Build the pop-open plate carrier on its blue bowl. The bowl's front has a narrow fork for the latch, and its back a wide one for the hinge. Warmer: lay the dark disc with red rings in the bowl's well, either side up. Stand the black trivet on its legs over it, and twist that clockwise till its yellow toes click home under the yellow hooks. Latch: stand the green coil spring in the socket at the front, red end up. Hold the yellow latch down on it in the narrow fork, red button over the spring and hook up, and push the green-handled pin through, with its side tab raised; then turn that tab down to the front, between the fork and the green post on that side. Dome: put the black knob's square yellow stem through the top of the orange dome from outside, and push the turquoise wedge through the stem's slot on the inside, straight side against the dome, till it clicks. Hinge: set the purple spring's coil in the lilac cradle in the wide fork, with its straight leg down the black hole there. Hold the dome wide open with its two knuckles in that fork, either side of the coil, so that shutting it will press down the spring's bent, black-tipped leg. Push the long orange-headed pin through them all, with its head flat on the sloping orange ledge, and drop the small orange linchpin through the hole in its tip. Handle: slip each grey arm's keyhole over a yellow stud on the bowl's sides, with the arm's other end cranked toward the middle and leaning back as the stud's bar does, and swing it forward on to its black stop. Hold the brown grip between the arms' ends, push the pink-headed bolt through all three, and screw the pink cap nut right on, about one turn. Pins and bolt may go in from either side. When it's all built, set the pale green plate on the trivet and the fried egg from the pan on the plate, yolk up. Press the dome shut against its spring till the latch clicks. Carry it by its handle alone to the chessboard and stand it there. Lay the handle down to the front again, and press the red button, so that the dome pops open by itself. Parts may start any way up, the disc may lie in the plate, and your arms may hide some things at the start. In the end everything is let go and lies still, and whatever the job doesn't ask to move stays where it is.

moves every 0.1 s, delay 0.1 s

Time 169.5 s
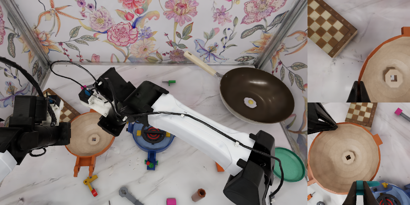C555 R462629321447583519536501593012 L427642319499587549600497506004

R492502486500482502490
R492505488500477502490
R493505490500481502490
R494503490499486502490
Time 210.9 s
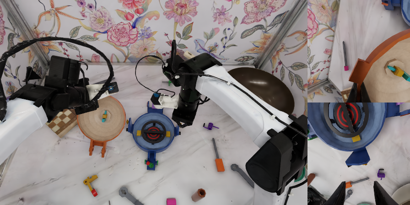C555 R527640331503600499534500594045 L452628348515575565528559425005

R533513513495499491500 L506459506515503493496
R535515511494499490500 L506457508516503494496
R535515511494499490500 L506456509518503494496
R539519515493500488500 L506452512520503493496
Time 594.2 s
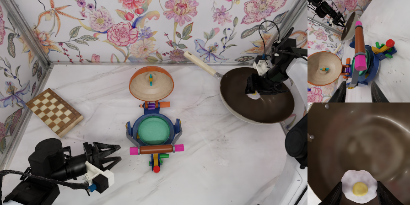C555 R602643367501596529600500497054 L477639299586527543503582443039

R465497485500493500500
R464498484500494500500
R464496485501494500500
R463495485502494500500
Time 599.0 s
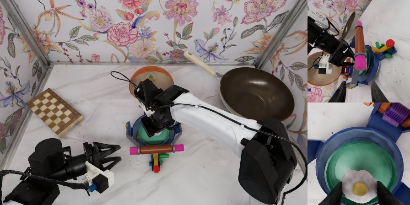C555 R502657331488598518584501555054 L477639299586527543503582443039

R500506500
hold
hold
R502501499
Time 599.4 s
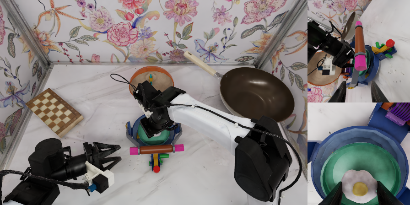C555 R502658332488598517584501555054 L477639299586527543503582443039

R502501499
hold
hold
hold
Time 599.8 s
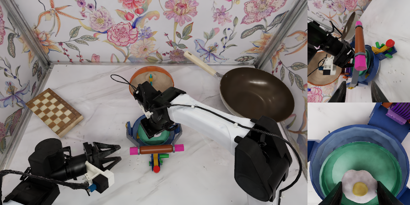C555 R502659331488598517584501555054 L477639299586527543503582443039

hold
R498501505501500501500
R496503508502500501500
R495504509
R496507507
R498509506
R498507505
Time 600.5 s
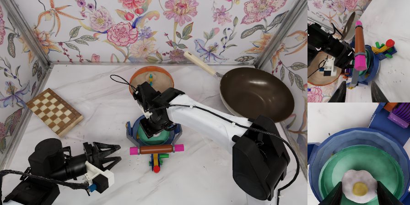C555 R501660332487598518583501555054 L477639299586527543503582443039

R500508503
R502510501499500499500
R503510499
R504508499498501498500
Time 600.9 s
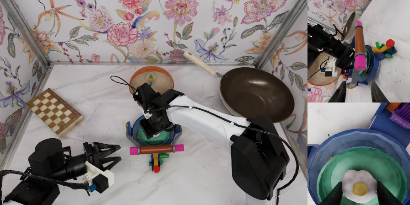C555 R501662333487598518583501556054 L477639299586527543503582443039

R503507500
R502505501
R502504501499501499514
R502503501499501499512
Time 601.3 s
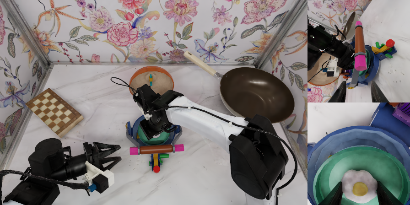C555 R502663332488598517583500556056 L477639299586527543503582443039

R502502501499501500507
R502502501
R502501501
hold
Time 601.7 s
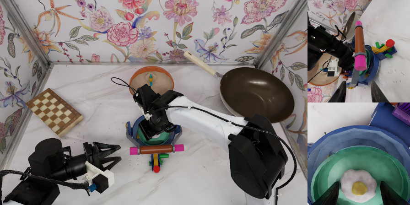C555 R502663332488598517583500555066 L477639299586527543503582443039

hold
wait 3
R498500498500499500505
R496499496500499500505
R496496496
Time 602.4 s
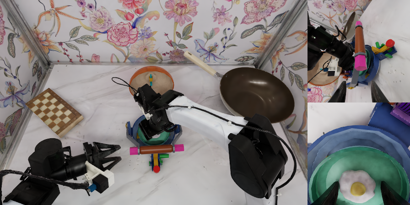C555 R502663333488598517584500555069 L477639299586527543503582443039

R497492497
R497483498 L494499505495498497500
R497474499 L488498510489497494500
R496466500502502501500 L481496522486497491500
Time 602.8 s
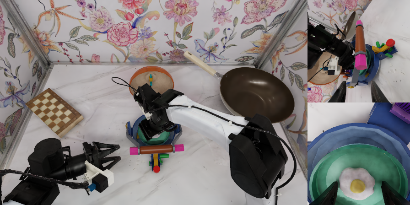C555 R502662332489598516584500555070 L475639300586527544504581442039

R498462498503504501500 L481493529485499490500
R500467496502505501500 L487491523489501491500
R503463496503505501500 L492487524492503491493
R506456497504506501500 L493486527494503491493
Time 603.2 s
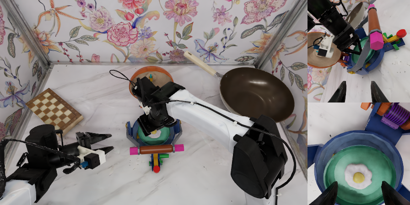C555 R502655332490598516585501552070 L468640310585528545515569429037

R508447498505507502500 L491486537493502490500
R507451498506506502500 L493489529495502492500
R513452495506506502500 L495489528495502492493
R520455492505506502500 L497488531495502492493
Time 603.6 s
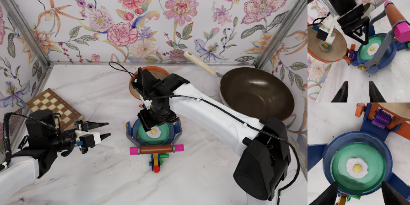C555 R503647332490598518588500548070 L465639321586526544520562424032

R525454491505506502500 L495489539493502491500
R521459493505505502500 L496491531494501493500
R527466492505506501500 L497492531493502492493
R532473489504506501500 L499492533492502492493
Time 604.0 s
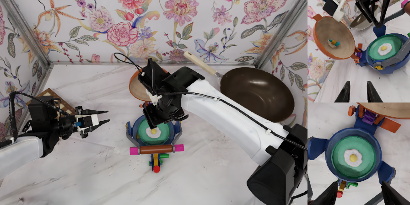C555 R509636330489597521590501544070 L463636333588523542524556420024

R538476486504506501500 L498493541491502491500
R531478489504505501500 L498494531493501493500
R530480489506505501500 L501494530492502492492
R531485488506505501500 L504495532491503492492
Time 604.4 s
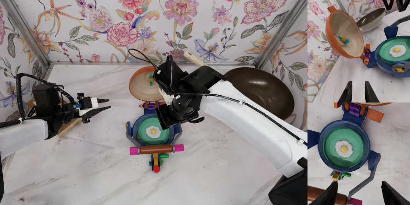C555 R518633327490597522592501539070 L462635344589520541527549417019

R538488486505506501500 L505495541490504491500
R529485493506505502500 L506497530491503493500
R527486495507505503500 L507497529491503493494
R528490492507504502500 L510496530490504492494
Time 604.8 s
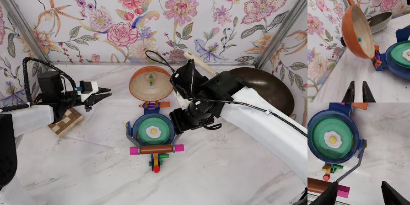C555 R529631322491597523594500534070 L462633357591517539530539413010

R535494488507505502500 L512496540490505491500
R527491492507504502500 L511499530491504493500
R525490494508503502500 L513500528490504493494
R524493495508503502500 L516499529489505492494
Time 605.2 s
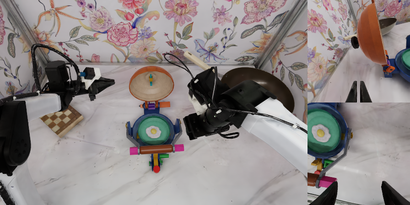C555 R539631318492596525596501528070 L464632369593513536530530410000

R531497491507504501500 L520498538489506492500
R524495494507503501500 L517500529490505493500
R519493496507502501500 L521501525489505493500
R517495497507502501500 L526501524489505493500
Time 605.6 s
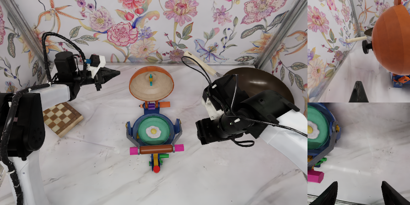C555 R548632315493596527597501523070 L469631380595509531529521406000

R521498495507503501500 L532501530489506492500
R516496497506502501500 L527503522490505494500
R512494498506501501500 L530504515489505494500
R509495500506499501500 L534503511488505493500
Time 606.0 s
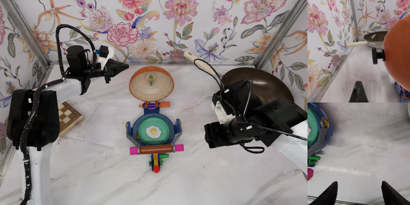C555 R553633313494596528598501519070 L477630388596505526525513404000

R510497498505499501500 L537502512489506493500
R507496499505499501500 L529504509490504494500
R503494501505498501500 L527506504492504497500
R500494501505498501500 L522505501495503498500
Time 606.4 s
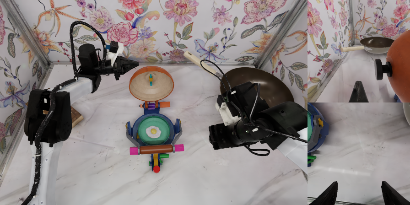C555 R556633312495595529598500518070 L487629391598502519519503402000

R499495501504498501500 L520504502
R499495501504498501500 L518507502498502499500
R499494502504499502500 L516509502
R499495502504499502500 L515510502499501500500
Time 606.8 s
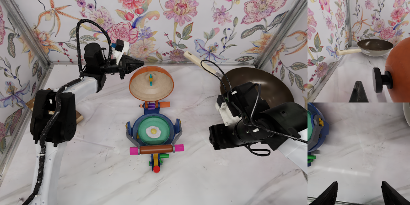C555 R556633312494595530598500519070 L492628390599501516516501401000

R499496501503499501500 L514510501499502500500
L513509502
L512510501498502500500
L512511500497502501500
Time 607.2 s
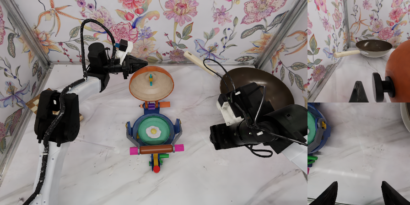C555 R556632312493594533598500520070 L495628390599500514514502401000

L510511501497502501500
L507511501
L505512502
L504514502
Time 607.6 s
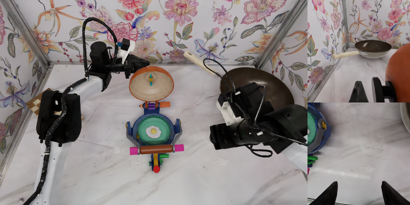C555 R556632312493594533598500520070 L497627390599500513513501401000

L504514502
L504513502
L503511501
L503507500
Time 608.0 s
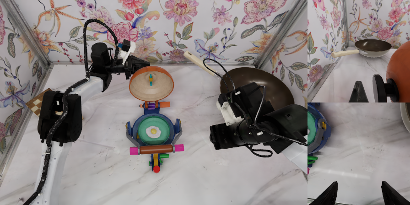C555 R556632312493594533598500520070 L497630390599501512512499401000

hold
hold
L499498500
L499498501
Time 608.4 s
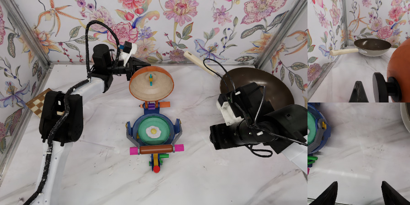C555 R556632312493594533598500520070 L498631390599501512512499401000

L499498500
L499498500
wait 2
L500499496
L500498492501499500500
L500499488
L500493486
L501477487505499501500
L501465487507499503500
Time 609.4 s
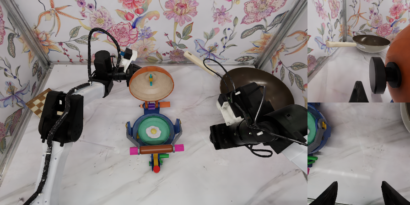C555 R556632312493594533598500520070 L498638387599504512512493401000

L501462487507499505500
L501467486505498507500
L501474481501497511500
L503480476498497514500
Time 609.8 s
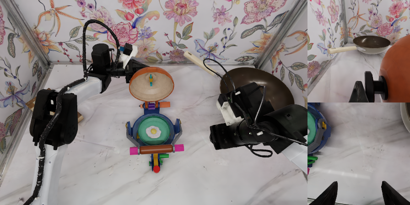C555 R556632312493594533598500520070 L498630385599508514514500401000

L504482470497497516500
L504483467497496517500
L503486465496496518500
L501490464495495519500
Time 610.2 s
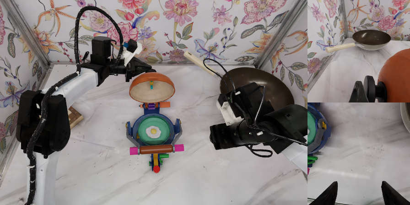C555 R556632312493594533598500520070 L499624379596522518518502402000

L501494462494494519500
L501496460493494519500
L501499459492493518500
L500501459492493518500
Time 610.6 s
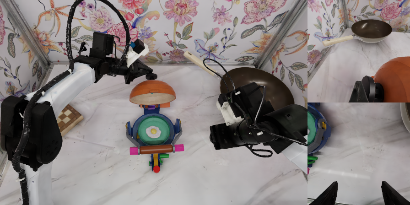C555 R556632312493594533598500520070 L500621371589539523524503403000

L499504459491492518500
L499506459491492518500
L498508460491491518500
L498509460491490518500
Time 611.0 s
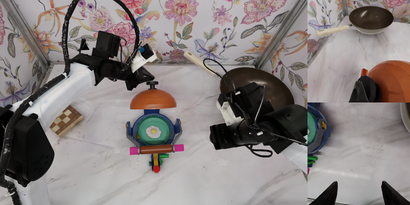C555 R556632312493594533598500520070 L502621361580554527530503405000

L497511461490489518500
L496512462489489517500
L494514464489488517500
L492515465488487517500
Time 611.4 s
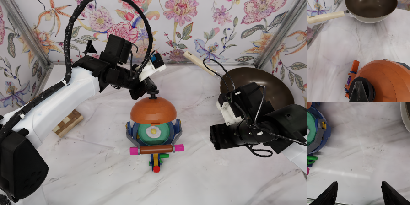C555 R556632312493594533598500520070 L504623351567568529537504407000

L491517466488486517500
L491518466488485517500
L490520467488485517500
L489521467487485517500
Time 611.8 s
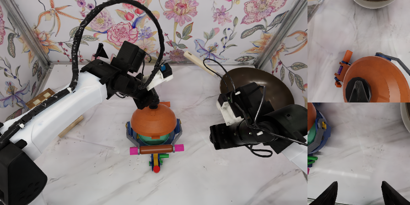C555 R556632312493594533598500520070 L506627343553580529545503411000

L488521470487485517500
L488519474488485515500
L489516480490487513500
L489517484491488511500
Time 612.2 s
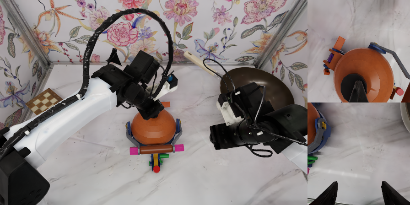C555 R556632312493594533598500520070 L506632335537589527555502416000

L490518487491490510500
L490516488492492509500
L491515490493492508500
L491514490493492508500
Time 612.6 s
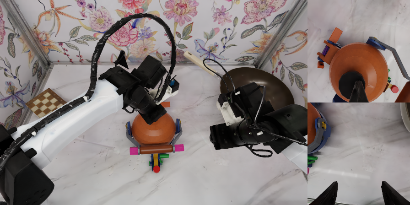C555 R556632312493594533598500520070 L505634333531592524559501419000

L492514490493493508500
L492513492494494507500
L492513493495495506500
L492514493495496505500
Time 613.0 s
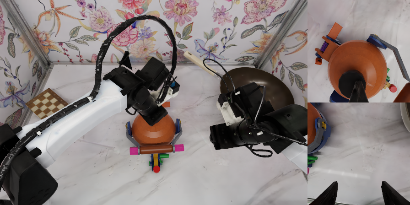C555 R556632312493594533598500520070 L505636332527593523563501422000

L492514493495497505500
L492514493495498505500
L492514493495498505500
L492514493495498505500
L492514493495498505500
L492514493495498505500
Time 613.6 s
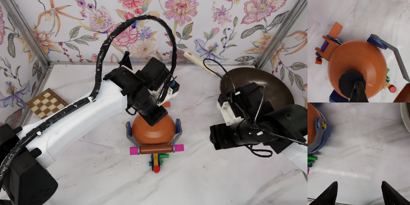C555 R556632312493594533598500520070 L505636332527593523563501423000

L493513493496498505500
L493512494496499504500
L493510496497499504500
L494508497498499503500
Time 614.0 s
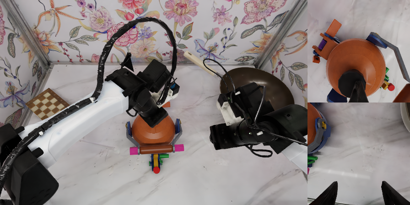C555 R556632312493594533598500520070 L505637331526594522564501423000

L495507497498500503500
L496507497498500503500
L496507497498500503500
L495507497498500503500
L496506497498500503500
L496506497498500503500
L496507497498500503500
L495506497498500503500
L496506497498500503500
L496507497498500503500
L498508500499500501500
L500510502500500500500
L500513502
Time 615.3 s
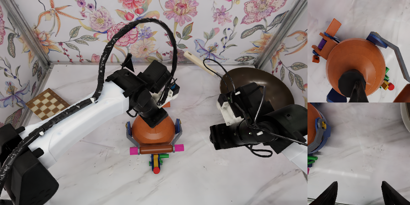C555 R556632312493594533598500520070 L505638330525594522564501423000

L500512503
L500512502
L500515501499500501500
L499517500
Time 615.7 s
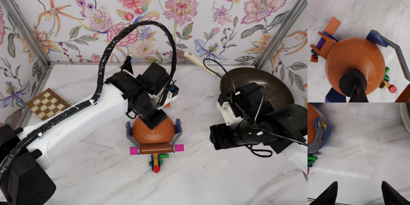C555 R556632312493594533598500520070 L505638330526594523564501423000

L498518499497500503500
L497519498497500503500
L497519498497500503500
L497518499497500503500
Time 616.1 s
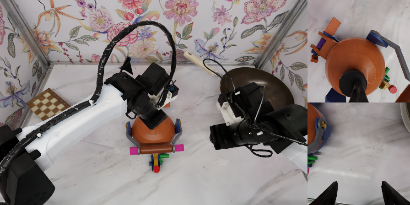C555 R556632312493594533598500520070 L505638330526594523564501423000

L497518499496500503500
L497518498496500504500
L497518498496500504500
L498518499496500503500
L498518499497500503500
L498518499497500503500
L498518499497500503500
L497518499496500504500
L497518498496500504500
L498518499496500504500
L498518499497500503500
L498518499497500503500
L498518499497500503500
L498518499496500504500
L497514498496500504500
L497509499496500504500
L498504499497500503500
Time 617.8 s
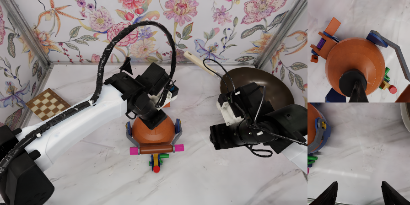C555 R556632312493594533598500520070 L505638330526594523564501423000

L498499499497500503500
L498493499
L498487499
L498481497
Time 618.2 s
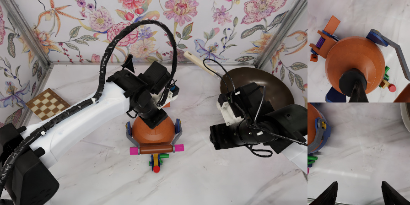C555 R556632312493594533598500520070 L505638330523595520564501423000

L498476495
L499471490508504500514
L503466488517508500510
L505463483524512500518
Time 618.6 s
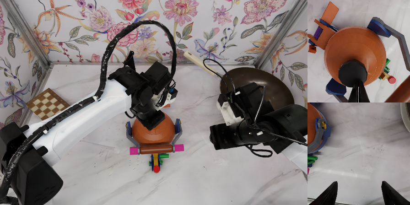C555 R556632312493594533598500520070 L501639325515597517563504423011

L505459482529514499510
L508455487533514496516
L511454491534514494511
L512458493534514493516
